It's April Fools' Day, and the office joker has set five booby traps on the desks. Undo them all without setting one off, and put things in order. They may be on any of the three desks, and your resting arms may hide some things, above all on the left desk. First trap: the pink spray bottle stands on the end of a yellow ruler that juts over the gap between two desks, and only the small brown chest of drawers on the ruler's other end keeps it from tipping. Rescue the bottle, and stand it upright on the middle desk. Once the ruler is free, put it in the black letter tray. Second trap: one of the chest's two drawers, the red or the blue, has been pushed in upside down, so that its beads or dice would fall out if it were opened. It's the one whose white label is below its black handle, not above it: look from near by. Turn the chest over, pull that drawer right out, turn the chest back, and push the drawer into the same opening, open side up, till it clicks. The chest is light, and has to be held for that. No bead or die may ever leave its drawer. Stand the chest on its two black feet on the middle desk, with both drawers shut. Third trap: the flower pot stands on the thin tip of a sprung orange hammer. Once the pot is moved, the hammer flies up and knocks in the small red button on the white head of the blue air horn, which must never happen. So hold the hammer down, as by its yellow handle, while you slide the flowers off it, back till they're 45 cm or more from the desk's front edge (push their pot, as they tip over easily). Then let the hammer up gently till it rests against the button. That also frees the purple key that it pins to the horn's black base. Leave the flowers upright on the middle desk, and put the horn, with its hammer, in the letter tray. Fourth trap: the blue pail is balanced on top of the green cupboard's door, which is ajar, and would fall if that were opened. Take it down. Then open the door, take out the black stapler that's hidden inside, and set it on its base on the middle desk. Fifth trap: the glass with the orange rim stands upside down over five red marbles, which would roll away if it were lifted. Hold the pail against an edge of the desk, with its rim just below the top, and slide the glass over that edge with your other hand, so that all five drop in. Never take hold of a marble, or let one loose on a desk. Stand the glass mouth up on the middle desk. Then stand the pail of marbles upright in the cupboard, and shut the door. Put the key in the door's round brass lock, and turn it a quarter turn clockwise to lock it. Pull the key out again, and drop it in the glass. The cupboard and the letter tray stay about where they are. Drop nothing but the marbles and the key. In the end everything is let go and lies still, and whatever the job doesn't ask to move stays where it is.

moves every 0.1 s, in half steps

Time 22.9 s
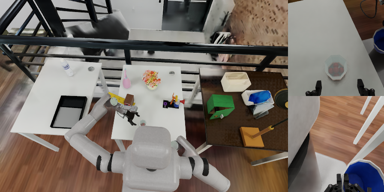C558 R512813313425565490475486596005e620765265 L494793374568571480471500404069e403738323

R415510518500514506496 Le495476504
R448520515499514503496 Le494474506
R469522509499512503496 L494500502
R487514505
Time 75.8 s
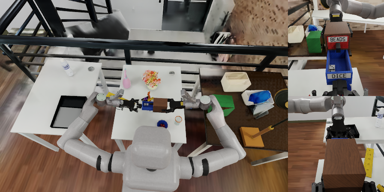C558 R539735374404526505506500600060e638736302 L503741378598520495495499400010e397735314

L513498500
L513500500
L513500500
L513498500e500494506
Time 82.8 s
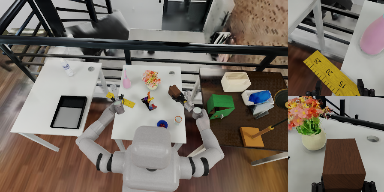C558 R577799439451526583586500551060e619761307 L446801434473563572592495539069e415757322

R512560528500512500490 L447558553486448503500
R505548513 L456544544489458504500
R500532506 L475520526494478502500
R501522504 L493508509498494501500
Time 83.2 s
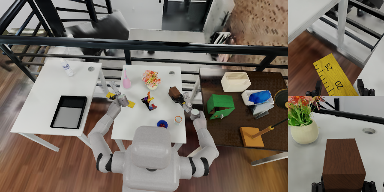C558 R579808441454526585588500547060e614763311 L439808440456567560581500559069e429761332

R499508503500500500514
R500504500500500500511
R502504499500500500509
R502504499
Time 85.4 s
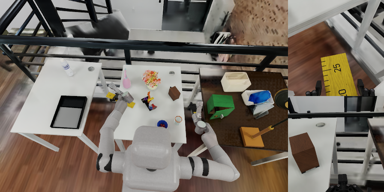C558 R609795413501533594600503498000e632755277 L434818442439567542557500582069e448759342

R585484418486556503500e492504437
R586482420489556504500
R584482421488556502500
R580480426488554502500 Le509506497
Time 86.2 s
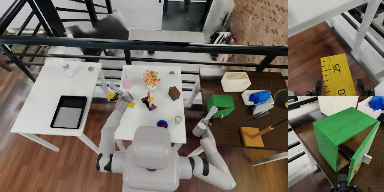C558 R641788387559545567575499434000e626760267 L434818443438566542557500583066e449760341

R506492498e482518498 L500502500499500498474
L500502500499500498482
L499502498498500501486
L499502498498500501486
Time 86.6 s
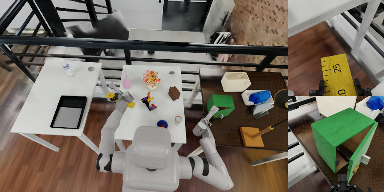C558 R641787387560546566574499433000e624762267 L434818443439567542557500583058e449760341

L499502498500500500486
hold
hold
hold
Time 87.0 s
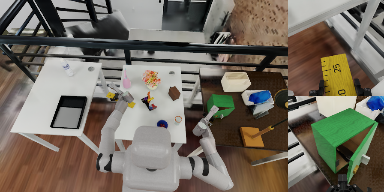C558 R641787387560546566575499433000e624762267 L434818443439567543557499582058e449760341

hold
R503502503 L500488500500506500490
R505506507 L500472500500510500490
R509510512 L491458499500518500490
R510512516e484516510 L482454496500524500490
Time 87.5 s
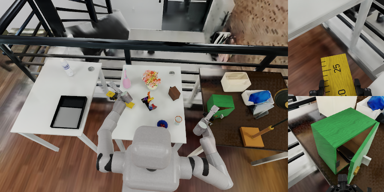C558 R642788388559546566575499434000e624763268 L434812442443567548565500576058e441761337

R516514520e481520513 L448458485501528502490
R519518523501504502500 L425464476501530502490
R524518525 L395474464499532504490e387500418
R524518530 L381478458498536505490e386486408
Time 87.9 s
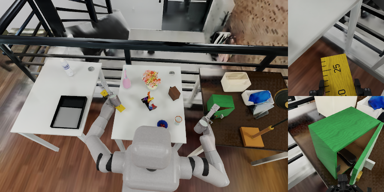C558 R646792393560546566574500433000e622766272 L419806438456566560581501559058e421760325

R524516525 L370484452498534505490
R521514522 L368482452498534507490
R517508511 L368482452498534507490
R513506500502498499500 L365482451496534508490
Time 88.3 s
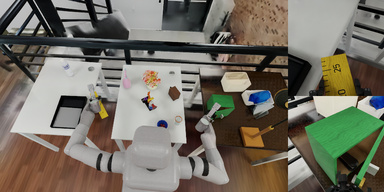C558 R649794396559546566574501433000e622765274 L396803430472566570594503535058e400748308

R512502485 L365482451496534508490
R515504471499496498500 L363484450496534508490
R517502460499494498500 L361486451496532508490e470436460
R522502449497494499500 L360486449496532508490e485460478
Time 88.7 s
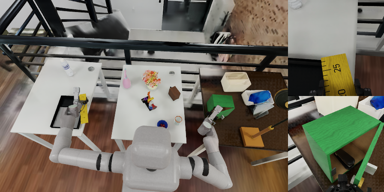C558 R651794391556546569577502436000e624762267 L372800421490566574599507507058e392734298

R531502440497490497500 L380492456498528505490
R538502435499488496500 L393498462498522505490
R548504432499488496500e509450420 L429508479499514503490
R549506431497488497500e501452425 L454514491500506500490
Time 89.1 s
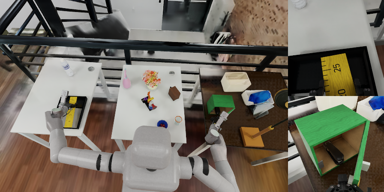C558 R657794381549545574583502444000e627753253 L354800414499568574599511492058e392733299

R559508434497488497500 L485510499
R561508440497486497500 L496502501
R568508446495488498500 L503498503
R571508451495488498500
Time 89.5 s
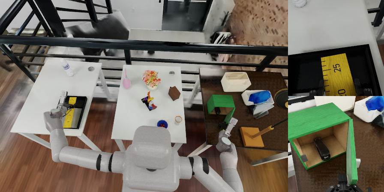C558 R668794371541545579588501453000e627744243 L352801414499567574599511491058e392735301

R570506460497488499500
R571506466497488497500
R561504476499490496500
R551502483499492498500
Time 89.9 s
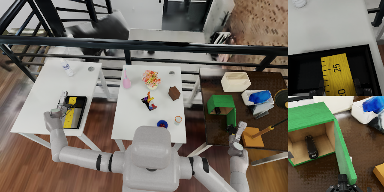C558 R679794366534545582592501461000e629739241 L352801414499567574599510491058e392735301

R529502492
R513500495
hold
hold
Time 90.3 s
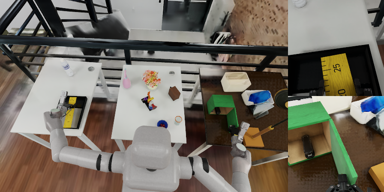C558 R682795365534545583593500462000e629739241 L352801414499567574599510491058e392735301

R485500501 L505506502
R471500502 L510512503
R458502513498496501500 L514524503
R452508522496492501500 L514532503
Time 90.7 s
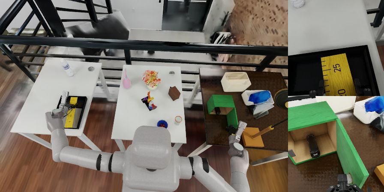C558 R676795366532546583593500463000e630738242 L354804415499567574599510491058e393736301

R456504548494482500540 L512538504
R460496572492474501540 L507542502
R475500588492470501540 L502540506
R484510591491468499521 L501538508
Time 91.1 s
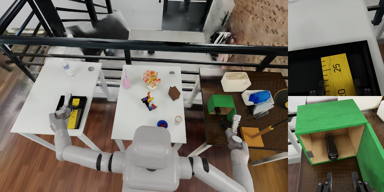C558 R668797379516551584598501481043e636736252 L356812416499567574599511491058e395740304

R494532577491474499508 L500528513
R497544563495482498500e522506579 L501520515
R502552540497490499500e503530554 L498512513
R502548529502494499500 L500508511
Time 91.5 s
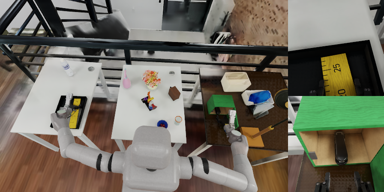C558 R667807389506555583600500493047e641736265 L356815419499567574599510491058e398743308

R502526516 L500504506499500498514
R501508508 L499500503499500498507
R502496506 L498500501500500500505
hold
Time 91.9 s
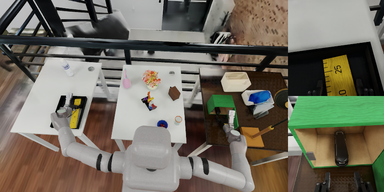C558 R667809390506554584600500493047e640739267 L356815420500567574599510491065e399744310

hold
L499504498
L499502498
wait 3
R501502504 L499486496
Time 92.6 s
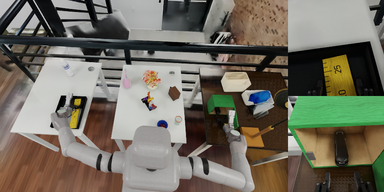C558 R668810390506554584600500493047e640740268 L356815420500567574599510491065e398743309

R502504510 L500470494
R504504516 L495448487
R505504519 L495436485
R505506526 L507434485
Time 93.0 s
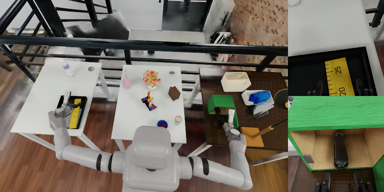C558 R668811393506555584600499494047e639742270 L357805418500567574599509492065e394738303

R503508533 L521438488498504501500
R502506540 L553458494498512501465
R501506544 L573470501500516500465
R502506546 L602494505497522499476
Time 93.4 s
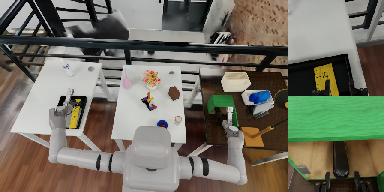C558 R669814400506555583600499494047e637747277 L368798417507568573598509483034e391731298

R503506548 L616504509499524498494
R501504544 L626510512499524498500
R499502539 L626512512499524498500
R499502528 L628512513499524496500e509534507
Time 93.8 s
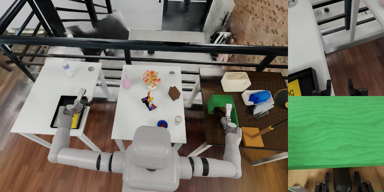C558 R669815407506555584600499493047e635750284 L392799420519568571594508467031e391733298

R501500519 L631512514501524496500e513542512
R500500511 L633508515500524494500
R499500504 L631510514501524496500
R500502500498500501467 L631504516501526496500
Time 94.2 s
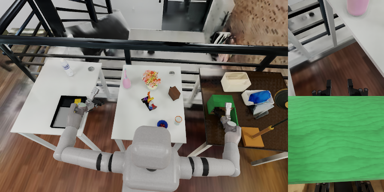C558 R669815409506554584600500493042e634751286 L418802422532568566587506452031e395740302

R499502498498500501467 L631508514501526496500
R500500500500500500477 L631506516501524496500
R500500500500500500485 L631508516501524496500
R500500500500500500485 L633506515501524496500e542546544
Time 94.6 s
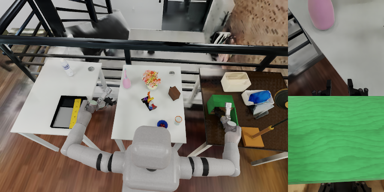C558 R669815409506555584600500493030e634751286 L443804425544567559578504437031e400747309

R500500500500500500485 L631506516501524496500e547546547
L631504516500524494500
L628504517501524496500
L627506516501524496500
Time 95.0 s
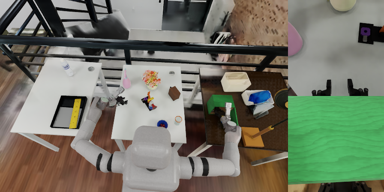C558 R669815409506555584600500493030e634751286 L469806428556566551566502425031e410754319

L630506517501524496500
L623506515499524496500
L618506515499522496500
L597504514501518497500e563514543
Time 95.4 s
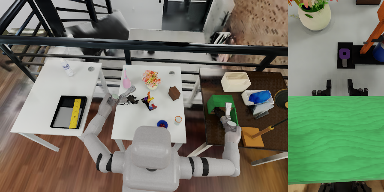C558 R669815409506555584600500493030e634751286 L492808430564565541553501415031e421757329

L580504509501514497500e555512533
L543500508499506496500
L512498504
hold
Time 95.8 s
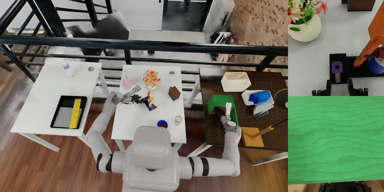C558 R669815409506555584600500493030e634751286 L500808431567564538549500413031e427758333

hold
hold
R500492494
R499486485
R498480465
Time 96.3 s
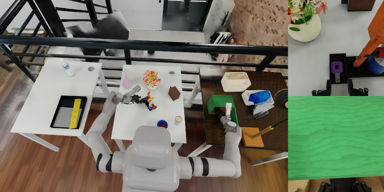C558 R668813407505554584600500493030e636749283 L500808431567564537549499413031e427758333

R497478444
R492484420
R490490403
R484498391
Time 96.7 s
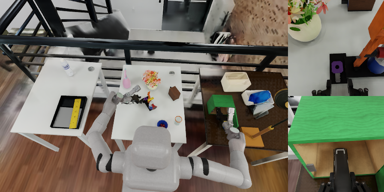C558 R667808394506553585600501493030e639741269 L500808431567564538549499413031e427758333

R480504386495498498490
R465512381493494498490
R456520378494492500490e475474403
R441524402494488500490e471492419
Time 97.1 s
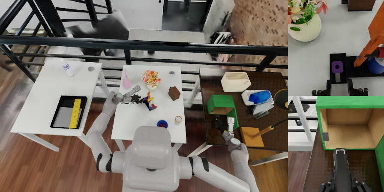C558 R660808373502554584600499498030e639732254 L500808431567564538549499413031e427758333

R434520430496488501490
R419506493499480503490
R412504538499478503490
R407498578502474499490
